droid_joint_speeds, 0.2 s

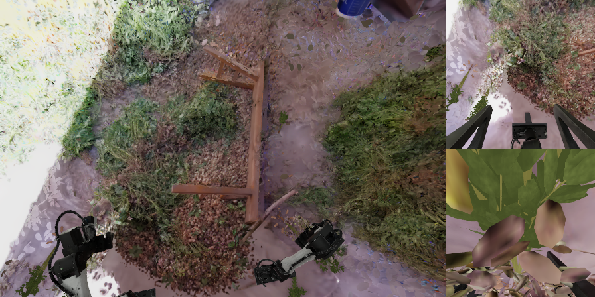R joints -64 125 49 -17 -8 81, 145 -595 4, 10 11 -99, -58 81 3, 85. L joints 12 78 98 -83 6 11, 282 401 436, 46 -1 -89, -2 -100 0, 94. Camera 70 -101 1520, 44 -8 -89, -18 -98 0

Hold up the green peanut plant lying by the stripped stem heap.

[-0.01, 0.12, 0.03, 0.07, -0.02, -0.01, 0.09, 0.00, 0.00, 0.00, 0.00, 0.00, 0.00, 0.00]
